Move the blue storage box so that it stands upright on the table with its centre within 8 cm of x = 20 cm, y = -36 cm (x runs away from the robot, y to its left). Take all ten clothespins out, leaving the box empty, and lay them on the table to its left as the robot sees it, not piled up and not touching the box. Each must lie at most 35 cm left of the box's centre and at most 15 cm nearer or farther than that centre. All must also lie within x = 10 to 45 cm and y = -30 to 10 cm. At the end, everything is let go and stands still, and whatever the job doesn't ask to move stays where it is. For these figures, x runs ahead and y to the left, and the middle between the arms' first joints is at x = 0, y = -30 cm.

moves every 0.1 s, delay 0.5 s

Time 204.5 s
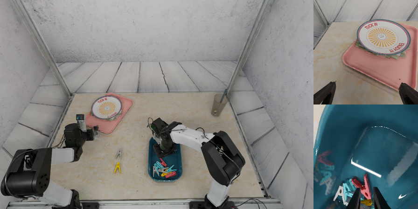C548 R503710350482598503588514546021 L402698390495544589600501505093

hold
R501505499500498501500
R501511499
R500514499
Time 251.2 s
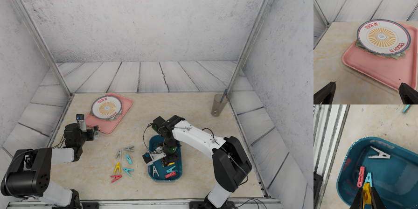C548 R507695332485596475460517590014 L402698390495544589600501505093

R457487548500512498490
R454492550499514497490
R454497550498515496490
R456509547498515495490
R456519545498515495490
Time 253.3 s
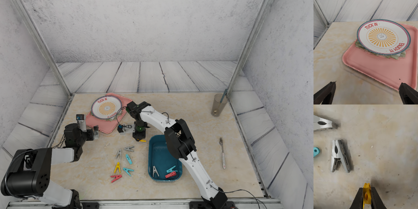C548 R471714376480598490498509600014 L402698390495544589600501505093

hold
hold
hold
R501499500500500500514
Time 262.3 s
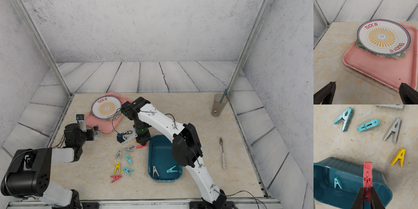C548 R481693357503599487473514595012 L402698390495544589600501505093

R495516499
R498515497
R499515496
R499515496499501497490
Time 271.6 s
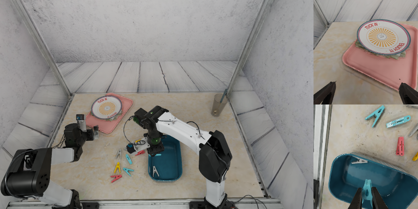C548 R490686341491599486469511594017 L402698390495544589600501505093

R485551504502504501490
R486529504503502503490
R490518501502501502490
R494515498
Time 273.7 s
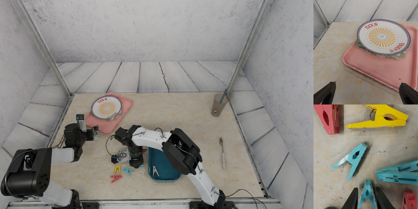C548 R471718341495599486479513597029 L402698390495544589600501505093

R508447504500519499500
R511434504500534500500
R527434496500546499500
R538438491499552498500
R549457483498555498500
R554475477496557497500
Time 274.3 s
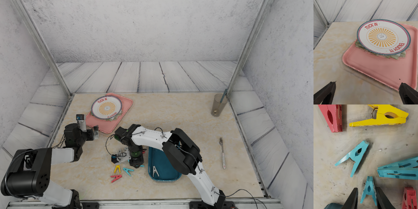C548 R472715341497599485481514597029 L402698390495544589600501505093

R553499476496558498491
R545511480498558500491
R529527489500558502494
R514537498501558504500
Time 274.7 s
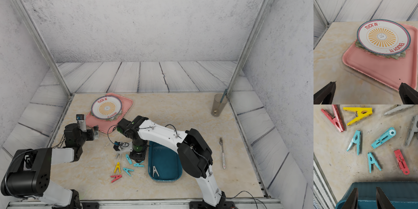C548 R478697339492599488520513597029 L402698390495544589600501505093

R499536507503546505500
R491531512504535506500
R486513516506522508500
R487504515505513507500
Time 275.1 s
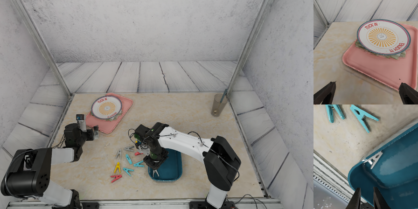C548 R498698328494599487569514571021 L402698390495544589600501505093

R491499512504507505500
R494498509503504503500
R497498507502503502500
R498498506502502502500
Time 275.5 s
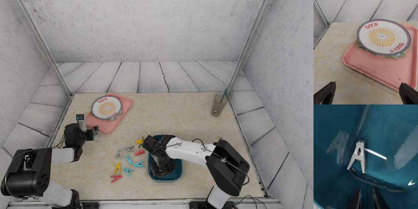C548 R502711325491599489592512537021 L402698390495544589600501505093

R498498506
R498498504
R499498502
hold
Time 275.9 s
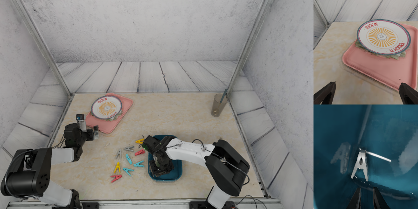C548 R500712327487599492594514531021 L402698390495544589600501505093

hold
R499504502
R498510504
R498513504
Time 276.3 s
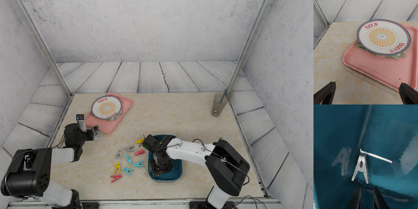C548 R499712328486599494594515529021 L402698390495544589600501505093

R499517502
R500517499
R500515499
R500511499
R500508499
R501507498
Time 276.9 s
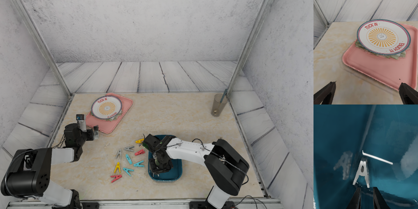C548 R498713329485599495594516529021 L402698390495544589600501505093

R502506497
R503506497
R502505497
R501503498
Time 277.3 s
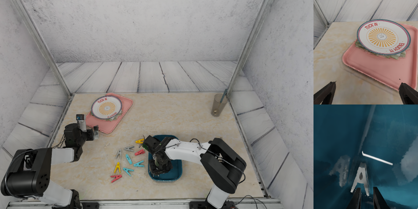C548 R498716330484599495594516529021 L402698390495544589600501505093

R500502499
R500501499
hold
hold
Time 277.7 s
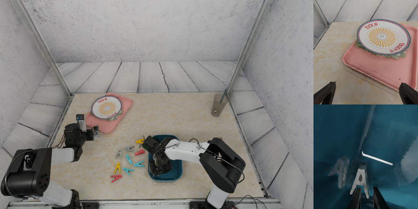C548 R498717330485599495594516529021 L402698390495544589600501505093

hold
R500500500500500500480
R500500500500500500480
R500500500500500500494
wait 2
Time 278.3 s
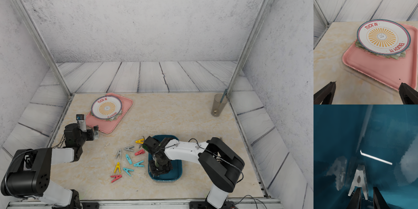C548 R498717329486599494595516529021 L402698390495544589600501505093

hold
R502490500
R503480501
R505461502
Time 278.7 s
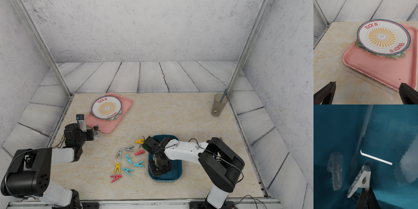C548 R498717329486599494594516529004 L402698390495544589600501505093

R504441504
R503434505502500503497
R506439502
R509462497
R510480495498501497497
R509490495
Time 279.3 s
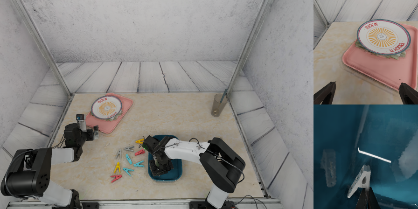C548 R499713329487599493595514529004 L402698390495544589600501505093

R505491498
R502490501
R500490502
R499490502
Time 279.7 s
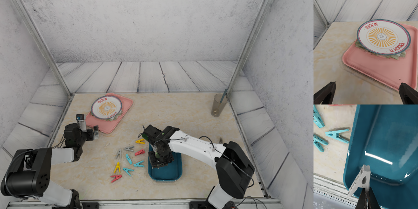C548 R499698331484599495594516530004 L402698390495544589600501505093

R499492503
R499495502
hold
hold
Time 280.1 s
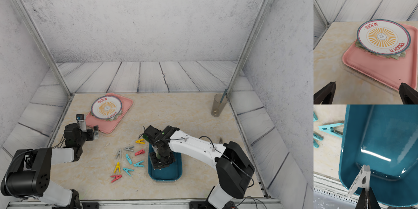C548 R500698330487599493594514530004 L402698390495544589600501505093

hold
hold
R486501495500502500497
R473501490500504499497
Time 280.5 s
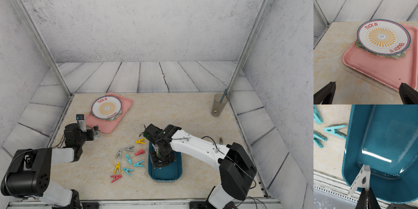C548 R500695330485599494594516529004 L402698390495544589600501505093

R457506483500507498497
R447514479500509497497
R449528480500512496497
R453538484501514496497
R466551491501514497497
R476559497502514498497
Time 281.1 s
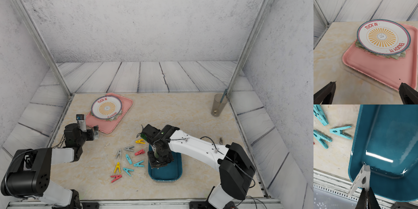C548 R496694329484599495595516527004 L402698390495544589600501505093

R487550501502510499497
R494540501502506499497
R496524501502503500497
R498515500
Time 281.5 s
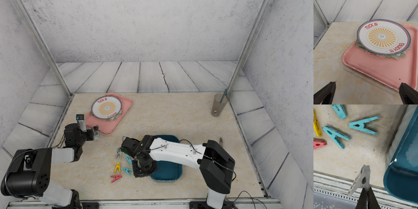C548 R480702321488599495597512520004 L402698390495544589600501505093

R501513498
R503513497501499497497
R505513496501499496497
R506513496500499496497
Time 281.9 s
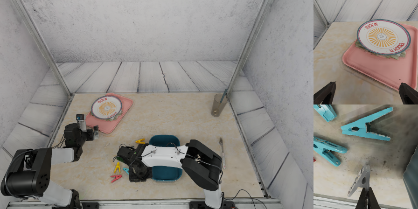C548 R476714321489599497599512510004 L402698390495544589600501505093

R505512496500499496497
R504508498
R501503499
hold
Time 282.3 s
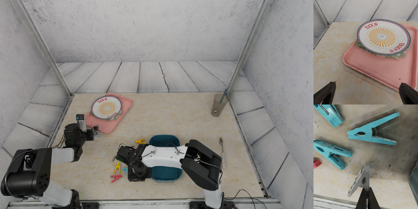C548 R474714322486599498599514509004 L402698390495544589600501505093

hold
hold
hold
R500500500500500500514
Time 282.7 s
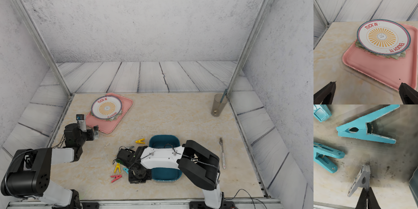C548 R476717321490599498599510510004 L402698390495544589600501505093

R500500500500500500514
R500500500500500500510
hold
hold
hold
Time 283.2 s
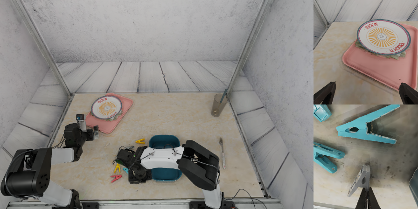C548 R476717321490599498599510510005 L402698390495544589600501505093

R502487501
R503473501
R504452505504490499508
R504432510508480499508
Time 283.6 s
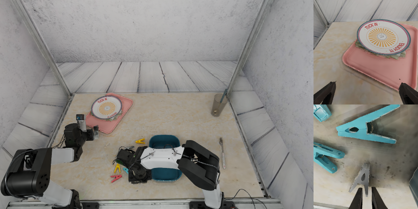C548 R476717321490599498599510510016 L402698390495544589600501505093

R506420518513470500528
R511420522515463498524
R516437523514465496525
R516451524512468495513
R516470518508479495507
R512480511505487497500
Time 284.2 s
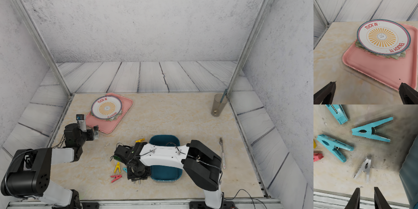C548 R475706323491600501598509520029 L402698390495544589600501505093

R508487505503492499500
R504488504502495501500
R502488504502497502500
R502487504502499503500
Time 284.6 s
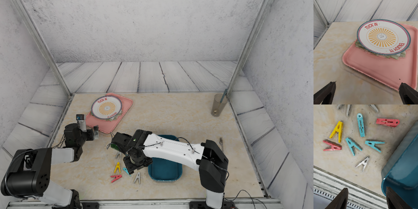C548 R476689329490599510587503550059 L402698390495544589600501505093

R501488504502500503500
R500489503501500503500
R499494502
hold
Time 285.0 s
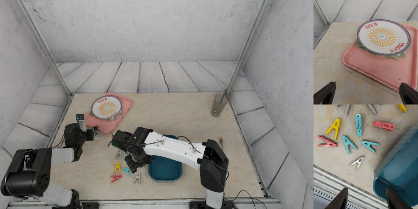C548 R478688330493599511582499557060 L402698390495544589600501505093

hold
R499502499
R499502499
hold
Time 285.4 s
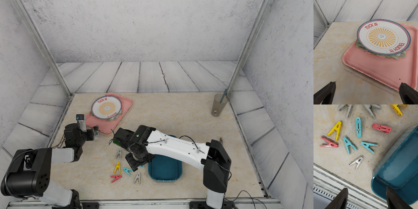C548 R479685331491599513582500558060 L402698390495544589600501505093

hold
hold
hold
hold
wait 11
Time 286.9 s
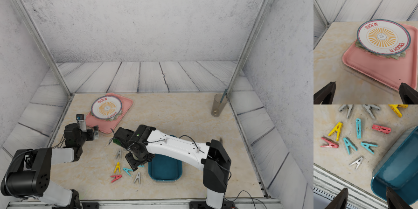C548 R479685331491599513581500558060 L402698390495544589600501505093

done
